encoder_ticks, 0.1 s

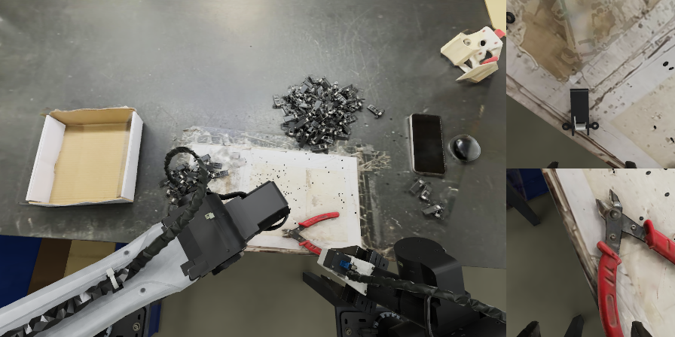R joints 20 37 20 -45 -25 -38, 132 -185 57, 25 54 -80, 90 -43 -1, 55. L joints -57 106 79 -62 0 -99, 190 22 69, 2 -2 -100, 67 -74 3, 39. Camera 178 -22 571, 30 1 -95, 2 -100 0
2278,2469,2273,1540,1763,1620,55,1400,3255,2952,1344,2043,921,39

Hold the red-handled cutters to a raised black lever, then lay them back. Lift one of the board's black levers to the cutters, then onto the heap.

2287,2465,2274,1555,1746,1621,54,1398,3263,2960,1324,2048,908,38
